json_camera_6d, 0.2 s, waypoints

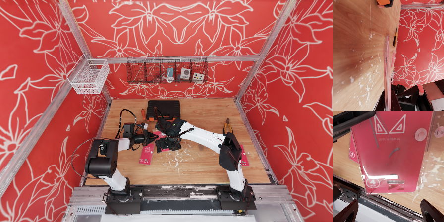R -5 231 809, -25 69 68, 93 -3 37, 93. L -67 169 886, 93 -2 38, 26 -69 -68, 8. Camera 897, -2 -64 -77
{"right": {"position": [-0.005, 0.231, 0.809], "rotation": [-0.269, -0.724, 0.636, 0.931, -0.025, 0.365], "gripper": 0.093}, "left": {"position": [-0.067, 0.169, 0.886], "rotation": [-0.271, -0.726, 0.632, 0.264, -0.688, -0.676], "gripper": 0.008}}

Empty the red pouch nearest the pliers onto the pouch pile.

{"right": {"position": [-0.002, 0.228, 0.811], "rotation": [-0.283, -0.709, 0.645, 0.928, -0.034, 0.370], "gripper": 0.093}, "left": {"position": [-0.067, 0.169, 0.886], "rotation": [-0.271, -0.726, 0.632, 0.264, -0.688, -0.676], "gripper": 0.000}}
